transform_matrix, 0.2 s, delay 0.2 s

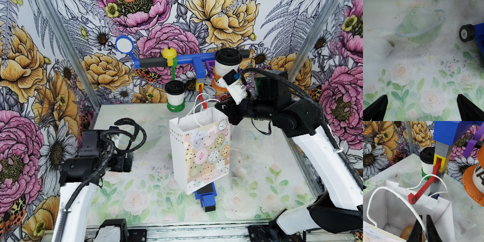R 317 -67 423, 60 62 -50, 71 -70 -1, 7. L 234 296 236, 57 -8 -82, -14 -99 0, 94. Camera -109 72 860, 64 -2 -77, -3 -100 0
right matrix: 0.360 0.714 0.601 0.317 0.350 -0.700 0.622 -0.067 0.865 -0.013 -0.502 0.423; gripper: 0.007
left matrix: 0.813 -0.139 0.566 0.234 -0.116 -0.990 -0.077 0.296 0.571 -0.003 -0.821 0.236; gripper: 0.094

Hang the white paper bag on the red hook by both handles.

right matrix: 0.415 0.679 0.605 0.331 0.368 -0.734 0.571 -0.071 0.832 -0.014 -0.554 0.419; gripper: 0.001
left matrix: 0.812 -0.141 0.566 0.234 -0.118 -0.990 -0.077 0.296 0.571 -0.004 -0.821 0.236
